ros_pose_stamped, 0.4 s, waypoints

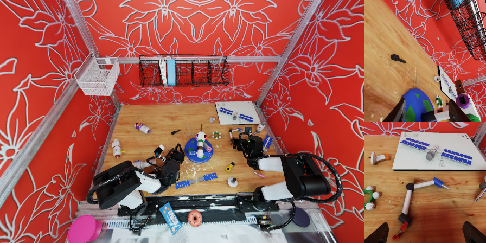R 355 -302 74, 88 -5 -47, -4 -100 5, 94. L 265 114 136, 98 -14 -14, 3 -60 80, 54. Camera -148 96 863, 64 -2 -77, -3 -100 1
right_pose: {position: {x: 0.3549, y: -0.3023, z: 0.0743}, orientation: {x: 0.857, y: -0.004, z: 0.515, w: 0.029}}
right_gripper: {position: 0.0936}
left_pose: {position: {x: 0.2648, y: 0.1143, z: 0.1364}, orientation: {x: 0.693, y: 0.295, z: 0.564, w: 0.339}}
left_gripper: {position: 0.0539}

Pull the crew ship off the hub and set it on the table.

left_pose: {position: {x: 0.1704, y: 0.0025, z: 0.1504}, orientation: {x: 0.550, y: 0.448, z: 0.474, w: 0.523}}
left_gripper: {position: 0.0541}
